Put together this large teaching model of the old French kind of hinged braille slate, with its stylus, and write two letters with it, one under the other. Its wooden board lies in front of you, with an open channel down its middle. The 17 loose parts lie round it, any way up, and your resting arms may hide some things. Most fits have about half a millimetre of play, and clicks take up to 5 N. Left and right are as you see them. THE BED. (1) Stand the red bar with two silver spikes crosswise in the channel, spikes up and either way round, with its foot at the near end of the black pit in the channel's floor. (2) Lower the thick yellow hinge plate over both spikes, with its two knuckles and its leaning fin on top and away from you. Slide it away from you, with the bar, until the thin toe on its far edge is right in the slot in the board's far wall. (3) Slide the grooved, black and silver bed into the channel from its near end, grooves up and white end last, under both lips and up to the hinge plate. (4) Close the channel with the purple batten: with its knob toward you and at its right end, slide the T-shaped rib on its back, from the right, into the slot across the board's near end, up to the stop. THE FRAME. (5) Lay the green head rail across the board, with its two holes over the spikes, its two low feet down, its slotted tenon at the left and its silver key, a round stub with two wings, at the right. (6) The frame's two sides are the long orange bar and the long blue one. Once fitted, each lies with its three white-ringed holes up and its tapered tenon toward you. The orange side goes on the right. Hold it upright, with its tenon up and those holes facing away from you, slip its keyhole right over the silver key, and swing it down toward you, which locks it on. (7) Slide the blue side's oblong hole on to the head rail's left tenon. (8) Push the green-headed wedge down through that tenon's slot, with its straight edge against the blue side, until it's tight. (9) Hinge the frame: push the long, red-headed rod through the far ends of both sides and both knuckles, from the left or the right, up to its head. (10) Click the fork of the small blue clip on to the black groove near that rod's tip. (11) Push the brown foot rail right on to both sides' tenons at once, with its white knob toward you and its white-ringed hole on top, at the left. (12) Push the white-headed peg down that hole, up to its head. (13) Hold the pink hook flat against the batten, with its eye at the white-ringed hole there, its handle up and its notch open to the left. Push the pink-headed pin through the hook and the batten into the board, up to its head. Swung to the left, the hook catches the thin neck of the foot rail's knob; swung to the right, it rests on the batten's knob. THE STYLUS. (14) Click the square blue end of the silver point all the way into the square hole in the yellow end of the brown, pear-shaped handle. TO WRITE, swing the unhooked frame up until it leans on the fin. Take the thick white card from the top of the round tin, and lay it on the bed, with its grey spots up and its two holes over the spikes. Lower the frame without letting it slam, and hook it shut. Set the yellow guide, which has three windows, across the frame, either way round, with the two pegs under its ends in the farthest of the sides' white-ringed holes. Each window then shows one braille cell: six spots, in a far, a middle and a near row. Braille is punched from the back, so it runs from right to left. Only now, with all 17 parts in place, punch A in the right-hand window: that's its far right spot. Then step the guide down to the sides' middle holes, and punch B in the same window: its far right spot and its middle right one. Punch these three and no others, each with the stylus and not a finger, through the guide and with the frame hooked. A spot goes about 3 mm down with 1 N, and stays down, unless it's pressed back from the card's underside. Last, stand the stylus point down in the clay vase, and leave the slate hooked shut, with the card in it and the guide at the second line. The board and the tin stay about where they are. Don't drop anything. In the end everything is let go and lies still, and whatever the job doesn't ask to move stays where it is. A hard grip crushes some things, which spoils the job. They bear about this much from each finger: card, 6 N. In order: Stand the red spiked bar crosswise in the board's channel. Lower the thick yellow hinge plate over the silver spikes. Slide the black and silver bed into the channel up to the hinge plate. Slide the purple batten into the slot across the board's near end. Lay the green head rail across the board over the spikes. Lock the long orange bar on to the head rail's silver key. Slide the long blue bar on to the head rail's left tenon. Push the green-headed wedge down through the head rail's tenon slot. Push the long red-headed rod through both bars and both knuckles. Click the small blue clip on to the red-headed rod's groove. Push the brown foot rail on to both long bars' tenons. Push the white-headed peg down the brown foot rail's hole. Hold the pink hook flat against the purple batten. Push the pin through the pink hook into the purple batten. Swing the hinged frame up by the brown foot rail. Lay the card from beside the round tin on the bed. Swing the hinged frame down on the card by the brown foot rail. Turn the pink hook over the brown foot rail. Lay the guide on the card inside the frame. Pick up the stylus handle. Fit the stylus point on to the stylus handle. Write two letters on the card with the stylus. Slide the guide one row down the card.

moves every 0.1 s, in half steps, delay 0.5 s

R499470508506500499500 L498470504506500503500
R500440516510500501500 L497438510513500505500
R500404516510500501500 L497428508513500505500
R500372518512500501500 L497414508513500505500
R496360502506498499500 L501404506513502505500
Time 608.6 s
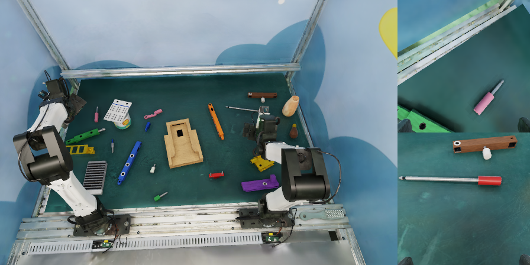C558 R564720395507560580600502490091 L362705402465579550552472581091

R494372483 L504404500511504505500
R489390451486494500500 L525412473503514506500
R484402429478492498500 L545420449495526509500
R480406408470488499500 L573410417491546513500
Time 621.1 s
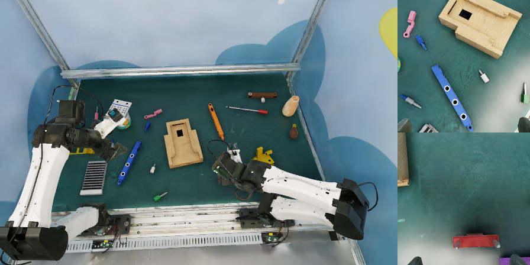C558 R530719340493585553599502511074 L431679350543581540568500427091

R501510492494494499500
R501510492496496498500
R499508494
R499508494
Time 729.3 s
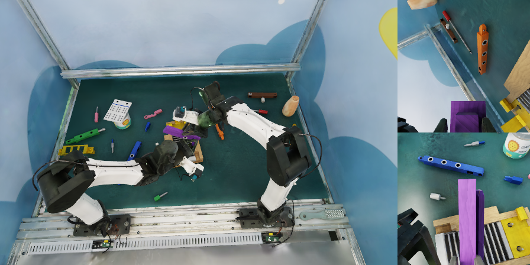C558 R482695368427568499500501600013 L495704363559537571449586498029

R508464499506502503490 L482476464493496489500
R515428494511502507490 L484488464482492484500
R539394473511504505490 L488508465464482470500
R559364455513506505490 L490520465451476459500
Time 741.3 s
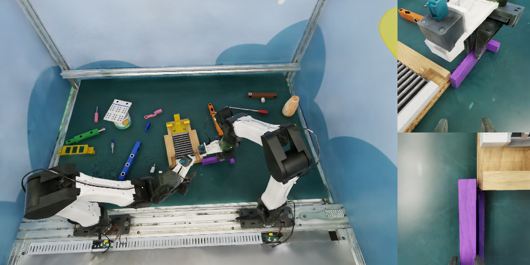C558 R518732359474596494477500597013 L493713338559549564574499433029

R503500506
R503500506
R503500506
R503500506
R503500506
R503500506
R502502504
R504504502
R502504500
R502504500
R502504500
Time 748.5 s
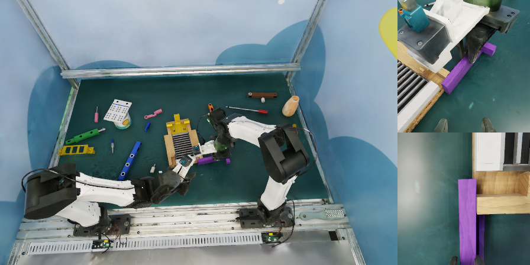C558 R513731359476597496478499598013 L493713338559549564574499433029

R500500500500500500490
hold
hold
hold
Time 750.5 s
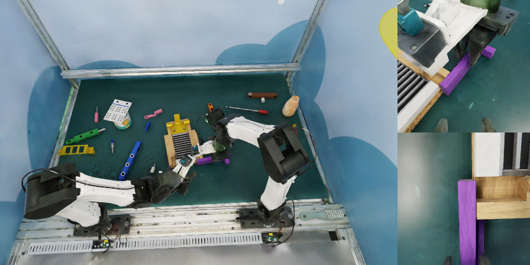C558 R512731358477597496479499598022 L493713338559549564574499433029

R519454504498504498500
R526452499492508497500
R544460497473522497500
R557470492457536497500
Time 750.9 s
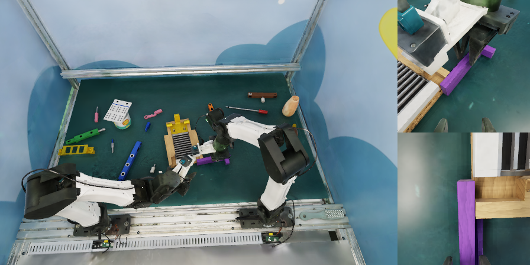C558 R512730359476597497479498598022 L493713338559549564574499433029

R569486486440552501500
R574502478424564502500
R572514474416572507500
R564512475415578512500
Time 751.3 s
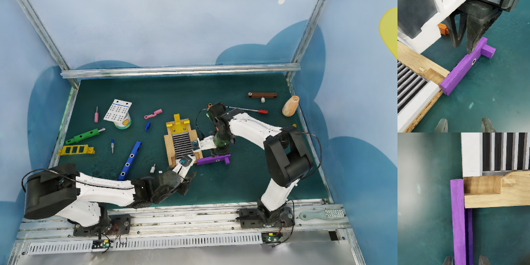C558 R513723361475597499481496598022 L493713338559549564574499433029

R556512478417580515492
R548514483418580519492
R545522491420580521489
R542530497422578523493
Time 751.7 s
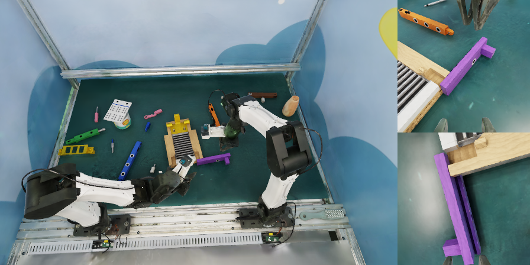C558 R522719364471594484507518598022 L493713338559549564574499433029

R530540499434566521493
R518544500446556520500
R495538491462536516500
R480532484473522513500
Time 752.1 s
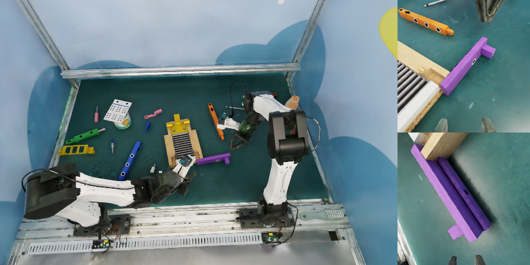C558 R533722366454583468541552575012 L493713338559549564574499433029

R473528477481512508500
R472526469481508506500
R474522469481506506500
R480518468481504506500
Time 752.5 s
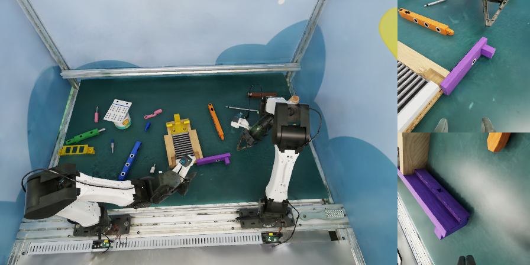C558 R539730368436569466555572542000 L493713338559549564574499433029

R489514471483504506500
R493512473482504504500
R495510472484504504500
R495510474484502504500
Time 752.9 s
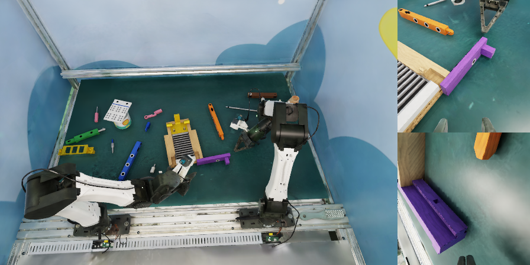C558 R536733368432566467556575536000 L493713338559549564574499433029

R495510472484502504500
R495508474484502504500
R495508474484502504500
R495508474484502504500
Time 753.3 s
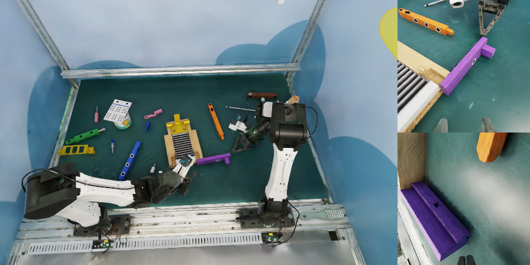C558 R535734368432565467556576535000 L493713338559549564574499433029

R495508474484502504500
R495508474484502504500
R495508474484502504500
R495508472484502504500
R495506476484502504500
R498502482488500503500
R498498486492500503500
R499498488492500503500
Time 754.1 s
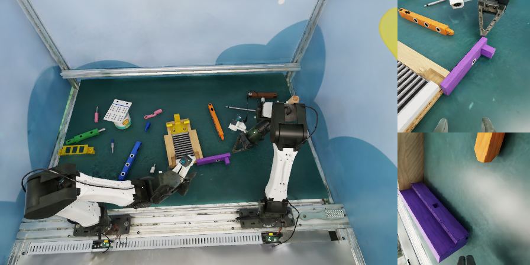C558 R535734368432565467556576534000 L493713338559549564574499433029

R499498488492500501500
R499498488492500501500
R499498488492500501500
R499498488492500501500
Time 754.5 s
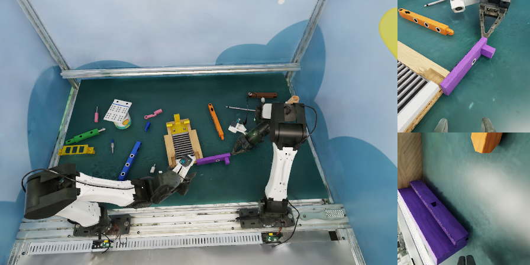C558 R534735366431563465555577531000 L493713338559549564574499433029

R499498488492500501500
R499498488492500501500
R499498490494500501500
R499498492
R500498496
R498498496
R495498494
R489496493
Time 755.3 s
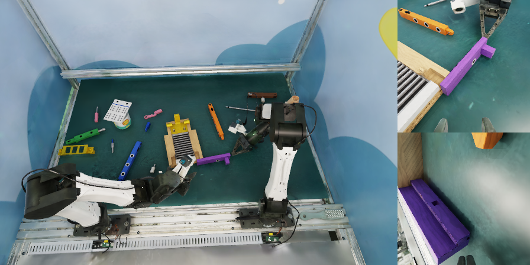C558 R534735365431563464555578530000 L493713338559549564574499433029

R485494494
R486494498
R486492502
R486490504506502501500
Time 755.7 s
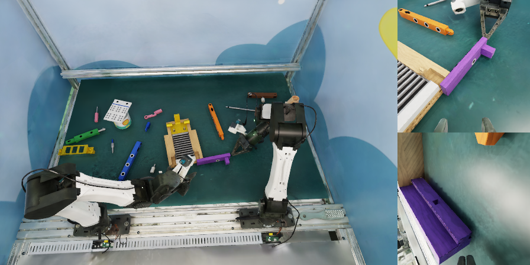C558 R534735365431562464555578529000 L493713338559549564574499433029

R487490506506502501500
R483488506508502501500
R479486506510500501500
R474486505510500503500
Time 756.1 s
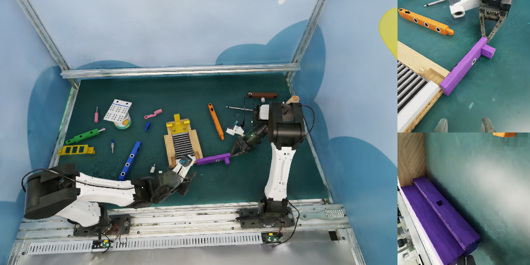C558 R532735363431561461555579527000 L493713338559549564574499433029

R500500500500500500500
hold
hold
hold
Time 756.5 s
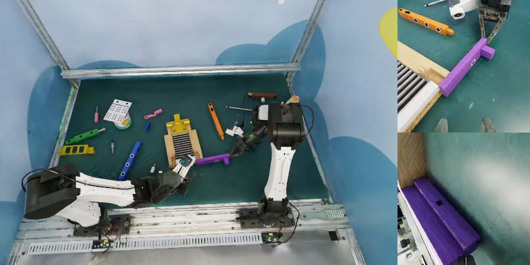C558 R531735362431561461556579525000 L493713338559549564574499433029

hold
R500500500500500500500
hold
hold
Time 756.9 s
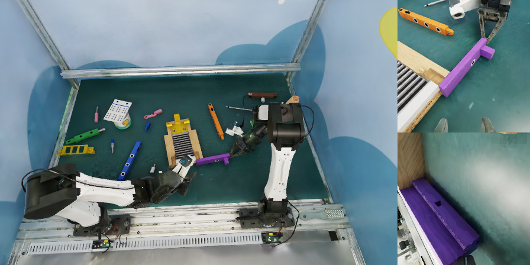C558 R531735362432562461557578525000 L493713338559549564574499433029

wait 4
R494498499
R488496497500500502500
R488496497
R481496496
R477496494
R471496493
R471496493
R473496493
R473496495
R482494500
R492494505
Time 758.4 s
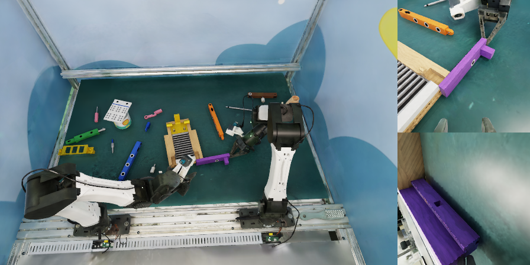C558 R531735362432562461557578524000 L493713338559549564574499433029

R495494507
R494496505
R495496507
R495496507
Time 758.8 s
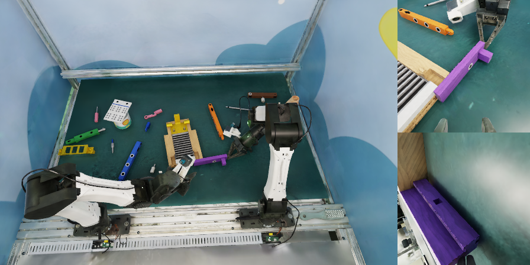C558 R528735361432561459557579523000 L493713338559549564574499433029

R495496507
R495496507
R497496506
R497496506
R497496506
R497496506506502501500
R497496506506502501500
R497496506
R497496506
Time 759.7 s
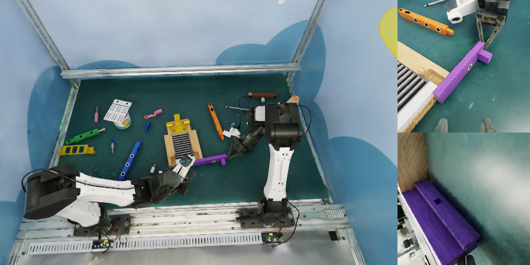C558 R528735361432560459556579523000 L493713338559549564574499433029

R497496506
R497496506
R496496504
hold
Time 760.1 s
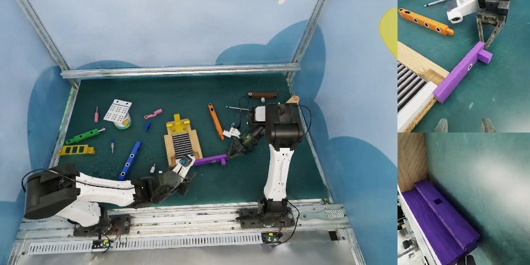C558 R528735361431561460557579523000 L493713338559549564574499433029

hold
hold
hold
R500500500
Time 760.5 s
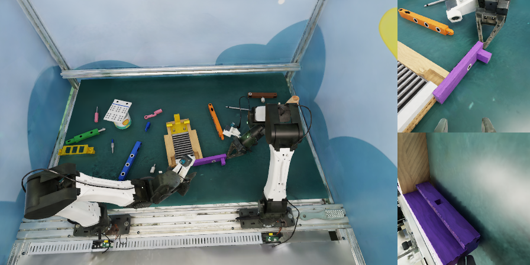C558 R528735361431561461556579524000 L493713338559549564574499433029

R496498500502498500500
R492498501
R486496502506498501500
R486498502506498501500
R486498502
R487498506506500499500
R489500505
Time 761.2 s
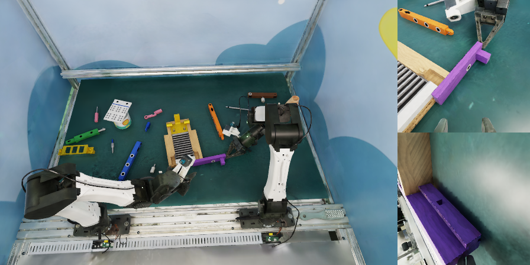C558 R527735361430561462556579524000 L493713338559549564574499433029

R486500504
R486502502
R488502501
R488502501
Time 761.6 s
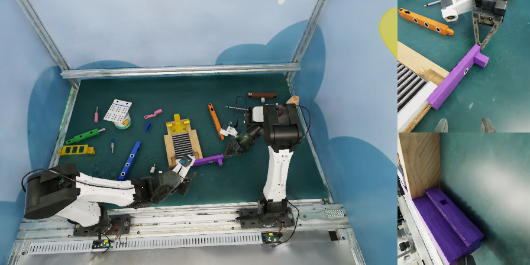C558 R524734361430561462555579527000 L493713338559549564574499433029

R488502501
R490502501
R488502501
R488502501
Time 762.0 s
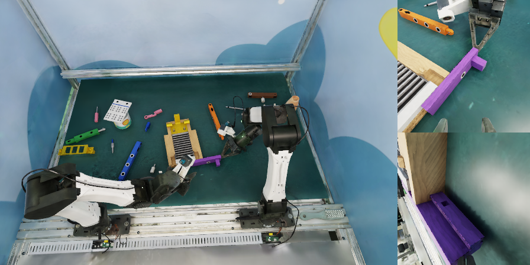C558 R521733361430561463554579528000 L493713338559549564574499433029

R488504501
R488504501502500500500
R486502502
R488502503
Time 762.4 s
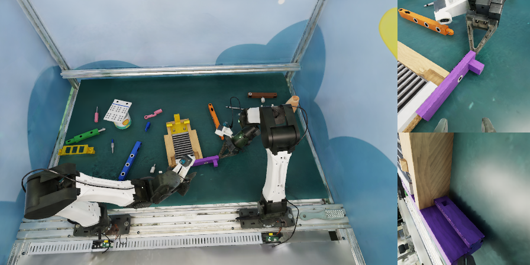C558 R519733360430561463554579528000 L493713338559549564574499433029

R486502502
R486502502
R488504503
R486502504
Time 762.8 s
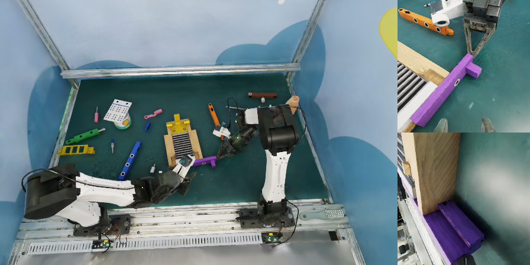C558 R517733360430561462554579528000 L493713338559549564574499433029

R486504504
R486502504
R486502504
R487502506
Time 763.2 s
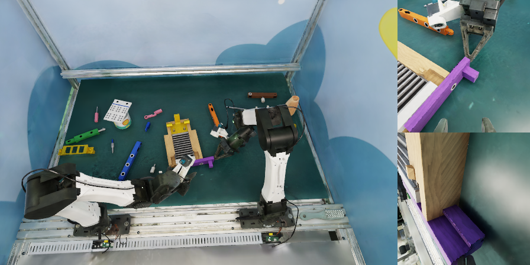C558 R514733359430561462554579528000 L493713338559549564574499433029

R489502505
R487502506
R486502504
R486502504
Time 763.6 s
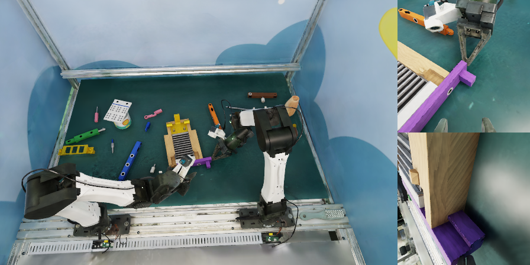C558 R511733358430561462554579528000 L493713338559549564574499433029

R485504506
R485504506
R487504506
R487502506
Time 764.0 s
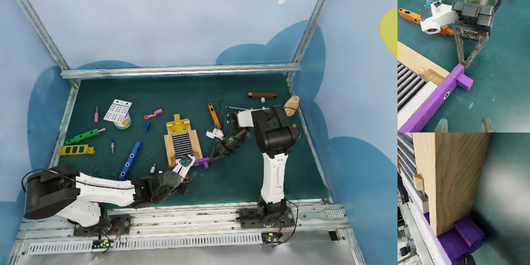C558 R509733358430561462554579528000 L493713338559549564574499433029

R485502508
R485502508
R483502508
R483502508
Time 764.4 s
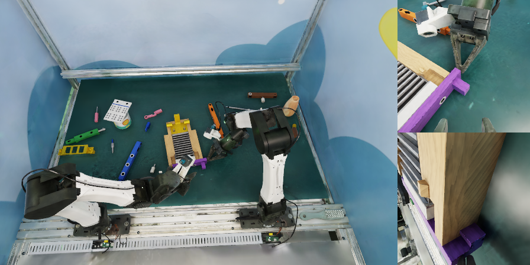C558 R506733357431561462554579528000 L493713338559549564574499433029

R485502508
R487500508506502501500
R483500508506500503500
R485500508508498503500
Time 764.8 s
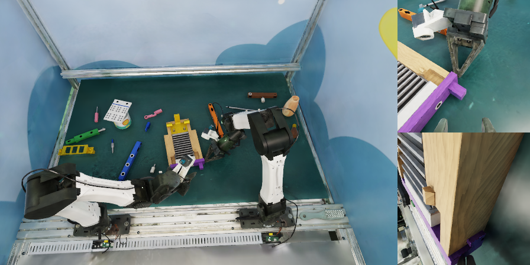C558 R504733356431561461554579528000 L493713338559549564574499433029

R485500508508498503500
R485500508508496503500
R485500508508496503500
R485500508508496503500
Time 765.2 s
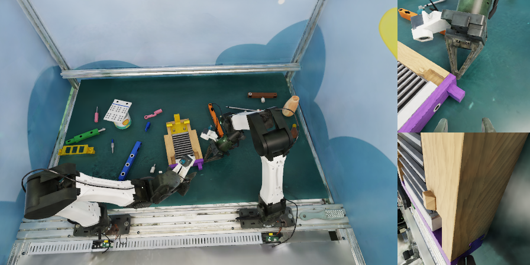C558 R503733356431561462556579526000 L493713338559549564574499433029

R485500508508496503500
R485500508508496503500
R485500508509496505500
R499498506504498502500 L507468505502500496500
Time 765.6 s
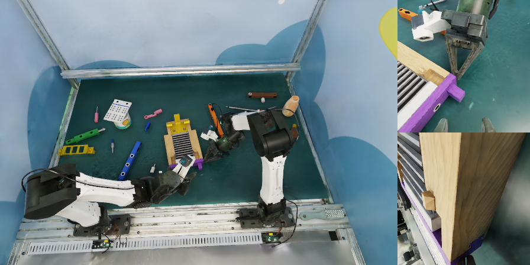C558 R503733356431562462556579525000 L493713338559549564574499433029

R515496506500500500500 L511438511503498494500
R530488513 L507406529504498502500
R544480517 L499382544507498509500
R543478525 L470394578506496534500
R537478526 L447422599502496556500
R524486515504496500500 L419452618496500575505
R517494510504496498500 L401474622491504583505
R515498510504498498500 L378504618481508587505
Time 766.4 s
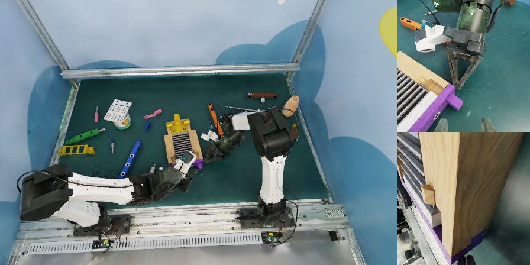C558 R504733355431561461556579524000 L496704340560547565574499433029

R514500515506498497500 L367518609473512585500
R514502515506500497500 L354526595466518578500
R514502517506500497500 L348526583461520569500
R512502517506500497500 L338532566458524559500
